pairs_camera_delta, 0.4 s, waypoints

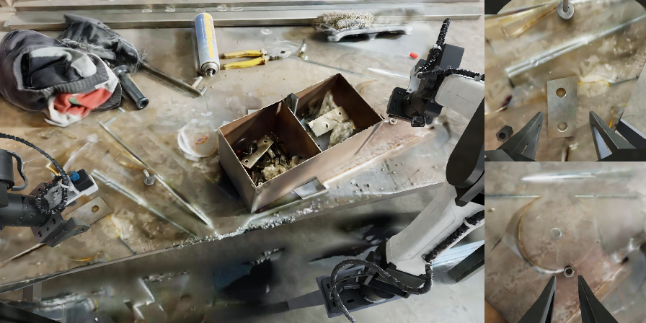R 410 -129 816, 11 3 99, 95 29 -11, 31. L -356 116 672, 31 22 92, 59 71 -37, 67. Camera 700, 4 -45 -89

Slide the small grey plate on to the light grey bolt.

R: position x=+0 y=+0 z=+0 rotation rx=+0.0 ry=-0.1 rz=+0.0 grip=+1 | L: position x=-3 y=+9 z=+25 rotation rx=+1.1 ry=+0.0 rz=+0.6
